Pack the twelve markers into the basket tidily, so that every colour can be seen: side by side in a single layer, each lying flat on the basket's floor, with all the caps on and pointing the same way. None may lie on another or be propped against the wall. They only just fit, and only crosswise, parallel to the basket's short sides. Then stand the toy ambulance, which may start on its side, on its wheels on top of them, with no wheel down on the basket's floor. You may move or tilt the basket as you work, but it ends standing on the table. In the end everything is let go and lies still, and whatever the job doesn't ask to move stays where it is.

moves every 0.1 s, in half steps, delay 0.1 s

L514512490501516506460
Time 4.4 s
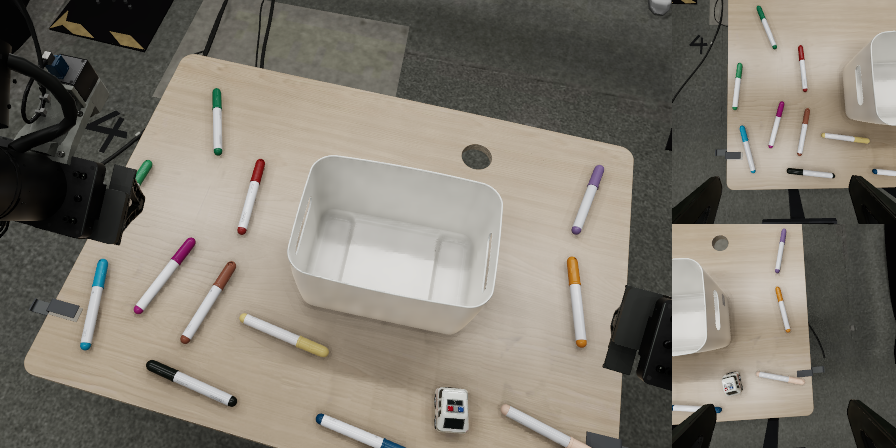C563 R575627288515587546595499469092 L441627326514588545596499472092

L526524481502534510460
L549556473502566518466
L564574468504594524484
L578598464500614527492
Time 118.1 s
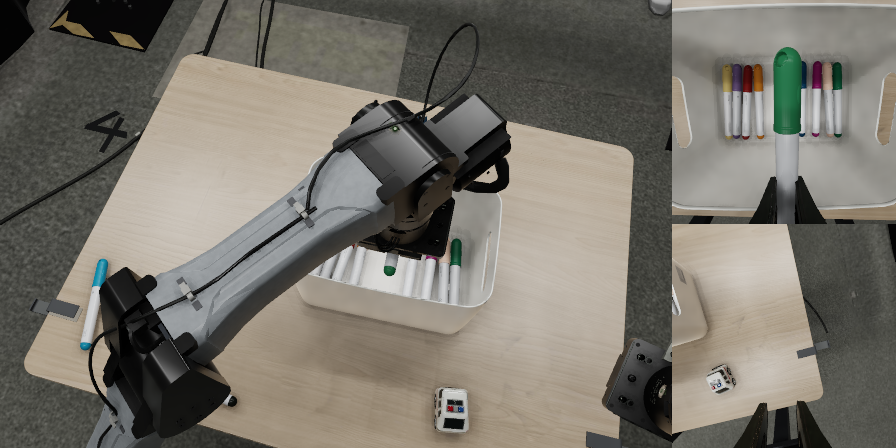C563 R575645281517593533588500453022 L519657327505597522597501476013

L494486510504496499490
L494486510506496499490
L496486507506496499490
L494486508504496499490
L492486508504496499490
L494486508504496499490
L494486508
L494486508504496499490
L494486508504496499490
L494486508504496499490
L494486508504496499490
L494486508504496499490
L496486507
L498488507
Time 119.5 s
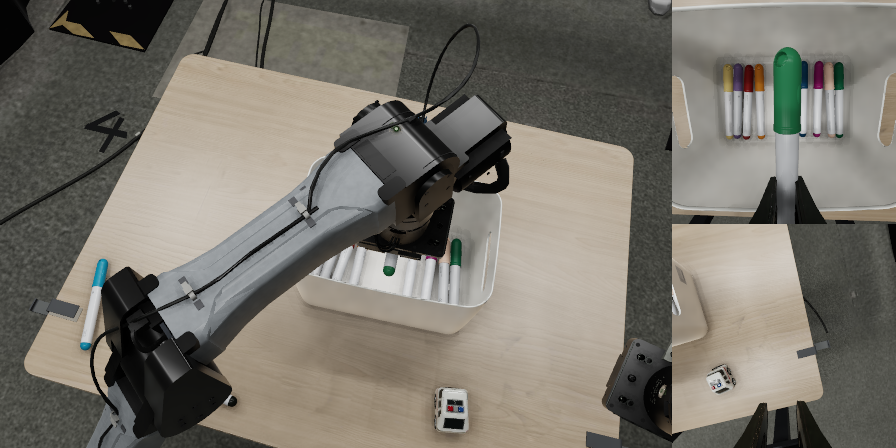C563 R575645281517593534588500453022 L519657327505597523597501477013

L499492504
L499494502
L499494502
L499494502
L502522508
L507552511
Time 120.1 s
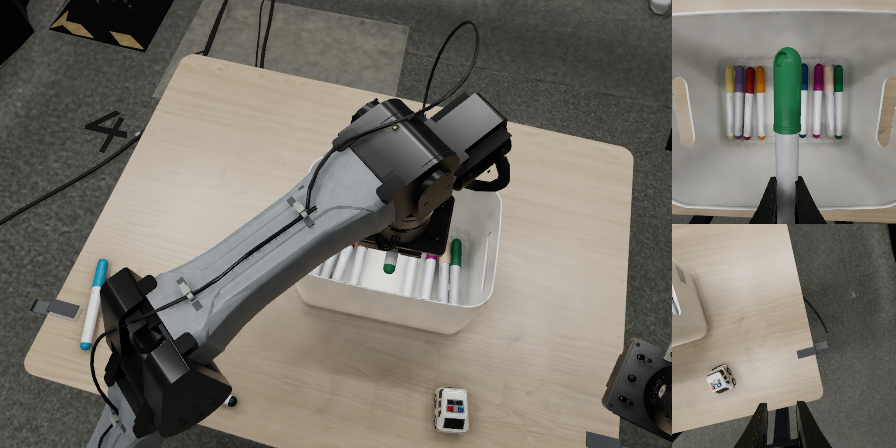C563 R575645281517593534588500453022 L520657328506597524597500477013

L504590509
L499602504
L497600503
L495596503
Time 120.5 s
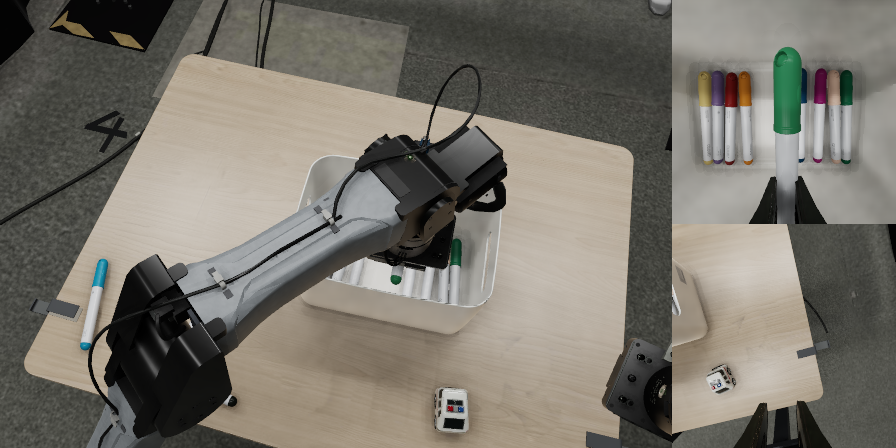C563 R575645281517593534588500453022 L523676330505597524597501477013

L492588500
L489584497
L486572495
L486566495
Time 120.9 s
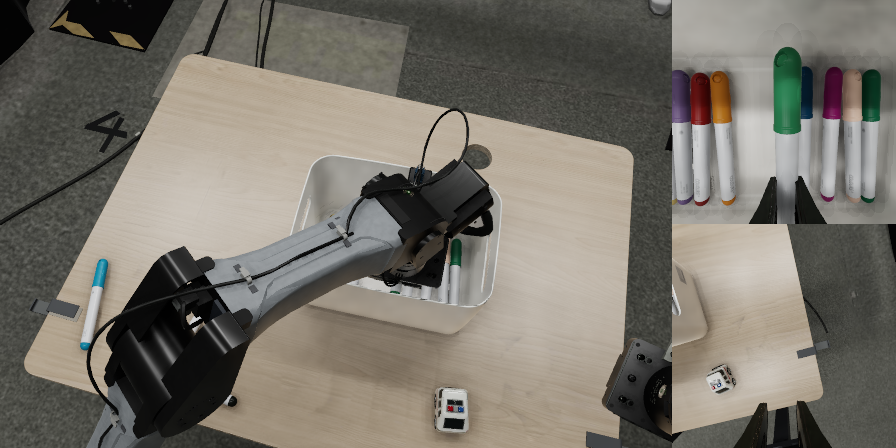C563 R575645281517593534588500453022 L523690331507597525597499477013

L487554497
L486550495
L486538495
L486528495
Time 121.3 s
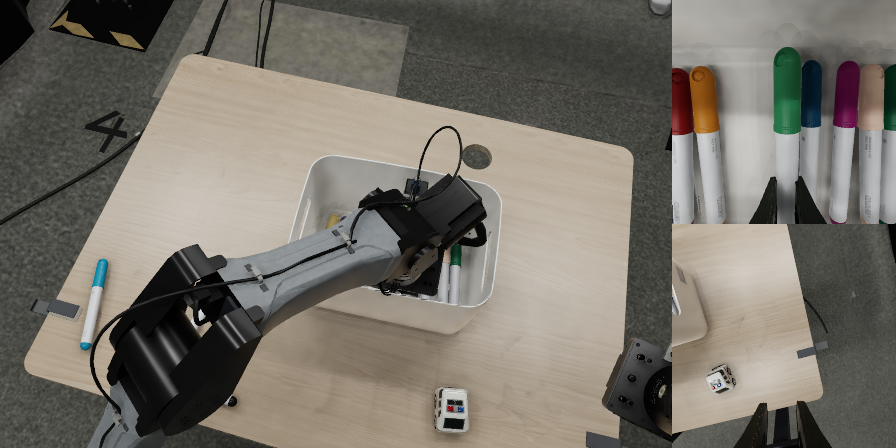C563 R575645281517593534588500453022 L523695331507597525597499477013

L487522497
L487520497
L487520497
L489520497
L487520497
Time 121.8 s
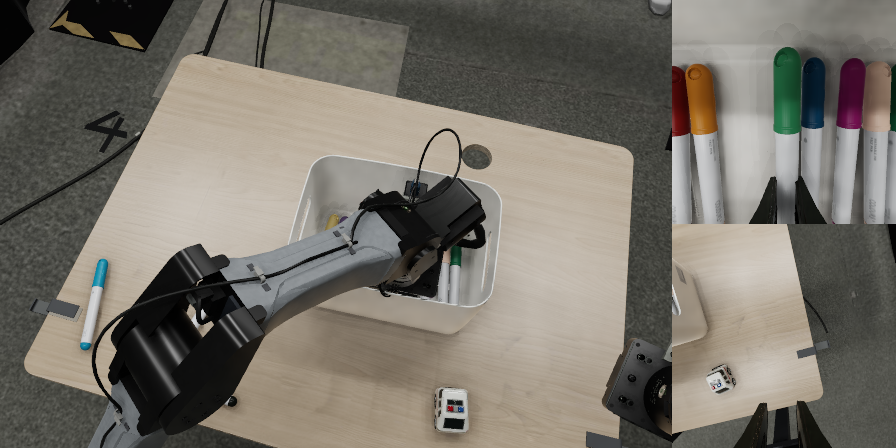C563 R575645281517593534588500453022 L523695330506597525597500477013

L489516499
L491512498
L492512500
L492512500
L492512500
L492512500
L492512500
L492510500
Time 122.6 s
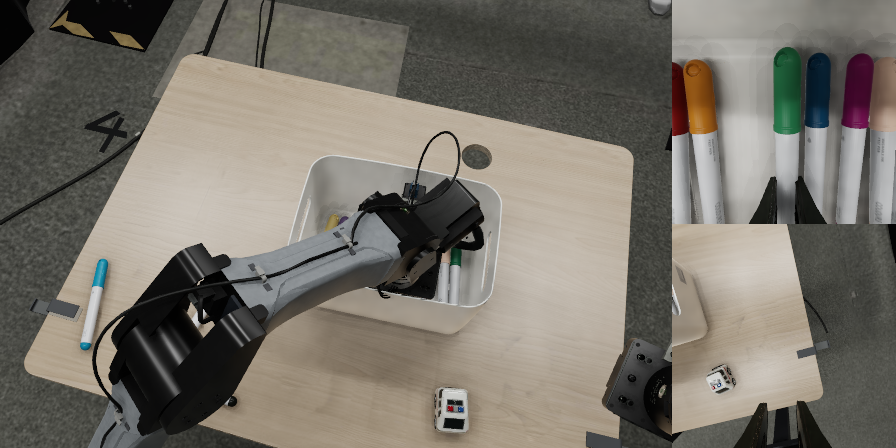C563 R575645281517593534588500453022 L522696330506597525597500477013

L494508500
L498504499
hold
hold
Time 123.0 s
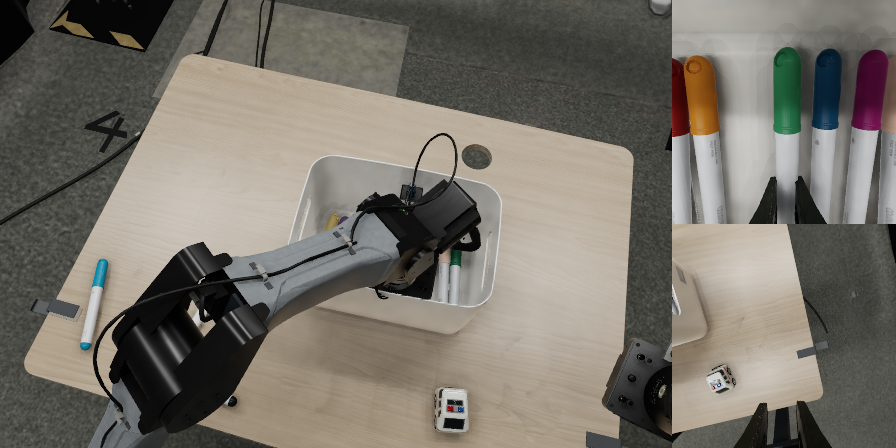C563 R575645281517593534588500453022 L521697330505597524597501478013

hold
L512500497
L525500494
L535498493
L540488496
L533490494
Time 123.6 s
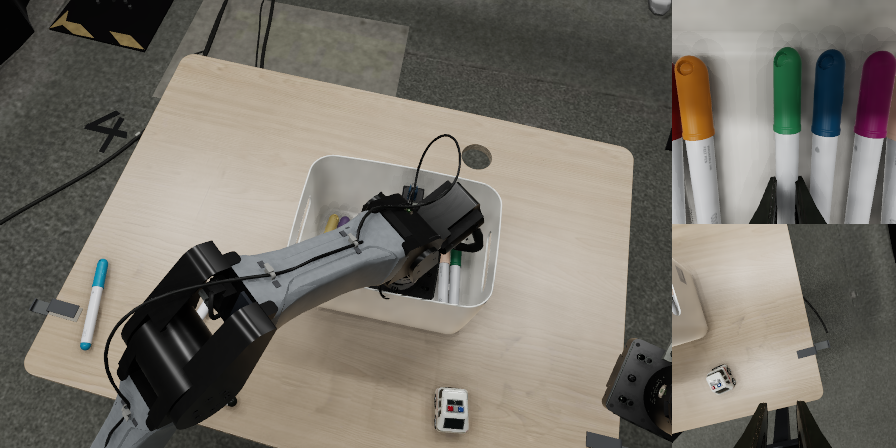C563 R575645281517593534588500453022 L523699330503597524598502479013

L527490493
L519490495
L519490495
L519490495
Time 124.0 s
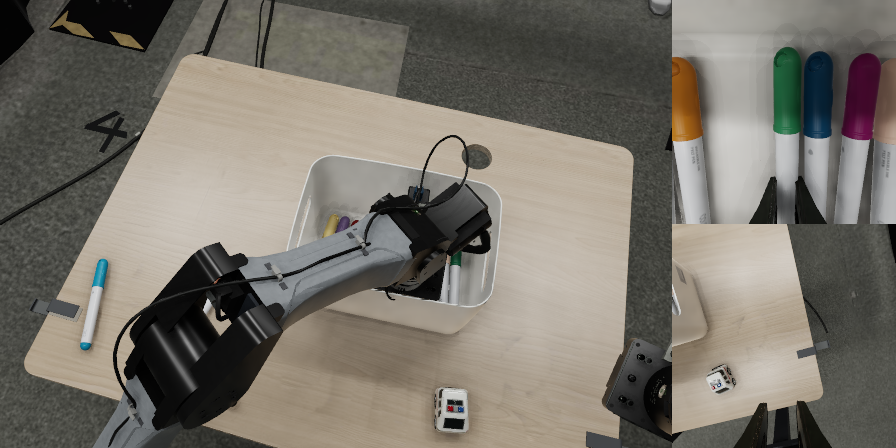C563 R575645281517593534588500453022 L524699330503597524598502479013

L519490495
L519490495
L517490496
L517490496
L515490494
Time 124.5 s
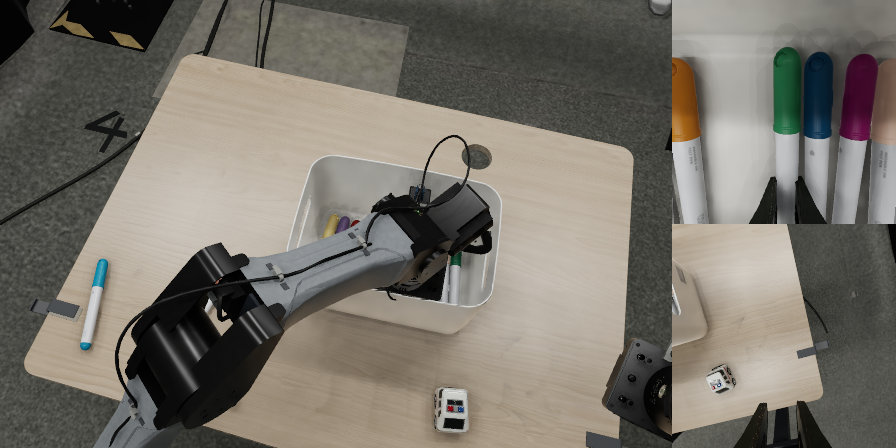C563 R575645281517593534588500453022 L524699330503597524598502479013

L514490497
L514490497
L514490497
L514490497
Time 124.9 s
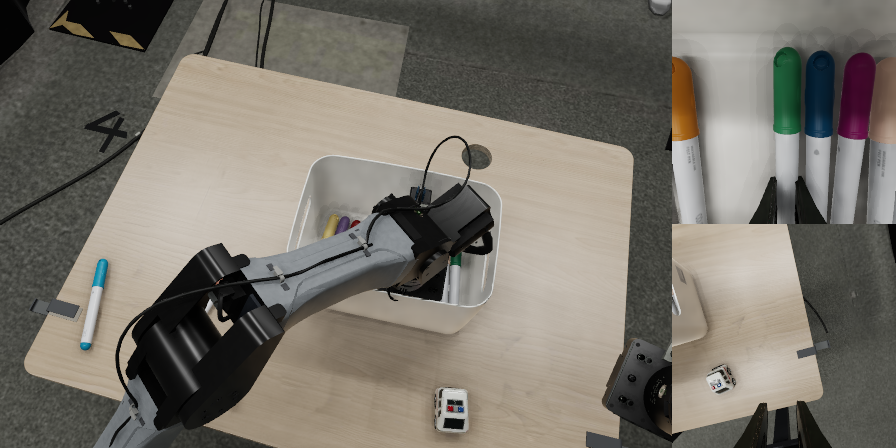C563 R575645281517593534588500453022 L524699330503597524598502479013

L514490497
L510490498
L506492499
L504496499
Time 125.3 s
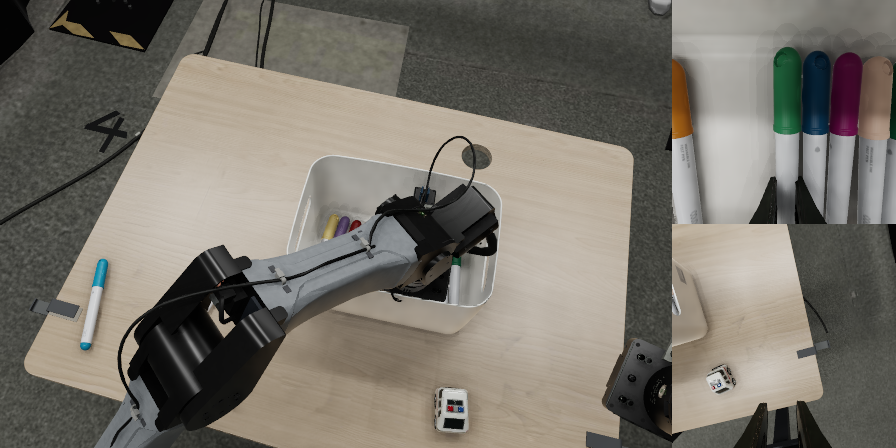C563 R575645281517593534588500453022 L526698330504597524598501478013

L502496500
L502496500
L502496500
L502496500
L502496500
L502496500
L502496500
L502496500500500498514
L500496500500500498509
L510458506504500493506
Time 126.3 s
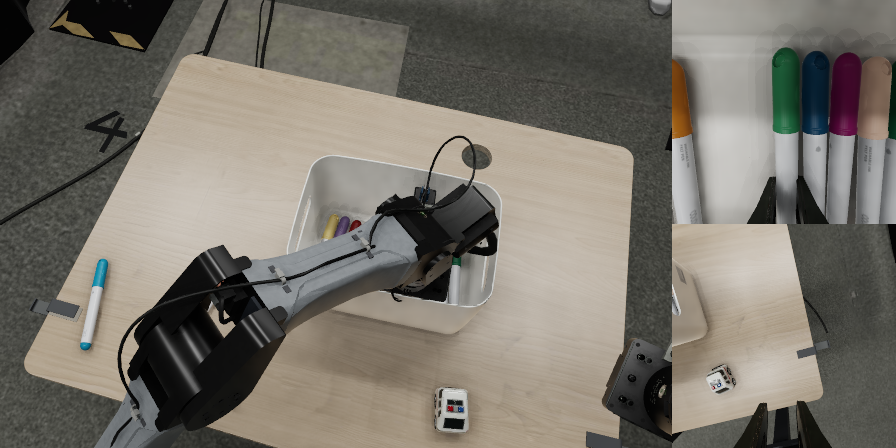C563 R575645281517593534588500453022 L526698330504597524598501478023

L520418514509500485500
L516386515509500485500
L508366508509500487500
L495336503508502490500
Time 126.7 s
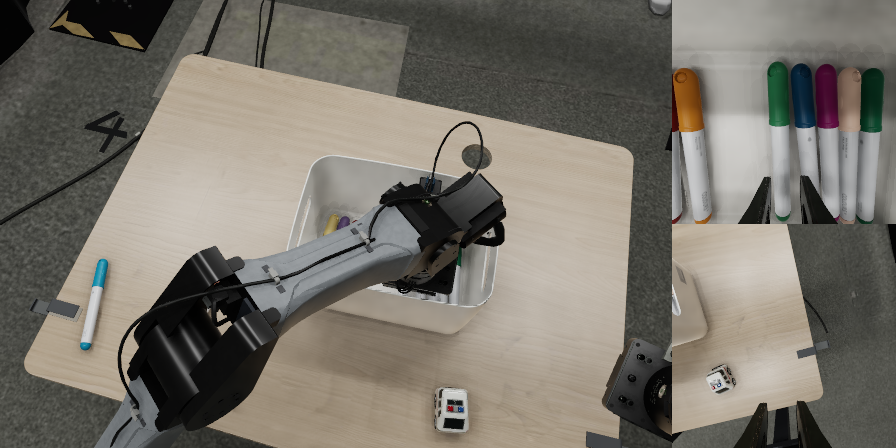C563 R575645281517593534588500453022 L527689330504597524598501478022

L484316502509502487500
L434344498508506490500
L384384490503510495500
L345414483500512502500
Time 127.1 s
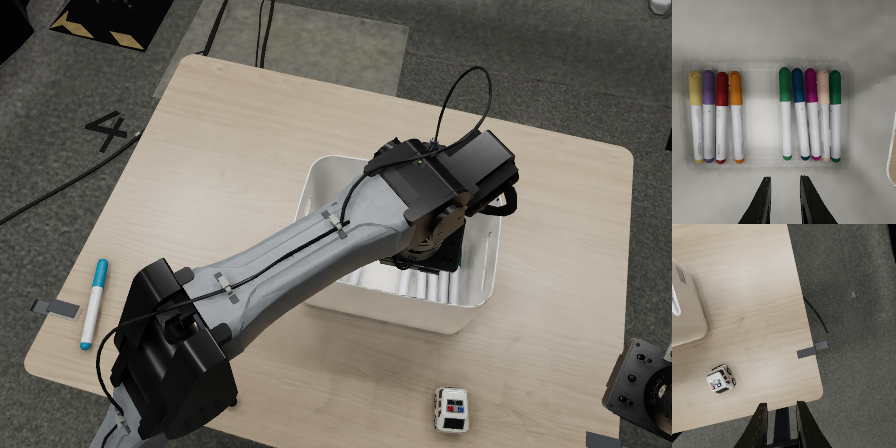C563 R575645281517593534588500453022 L520666328508597525597498477022

L335432481499514504500
L341440476499518504500
L344442471499518502500
L342456469500516502500
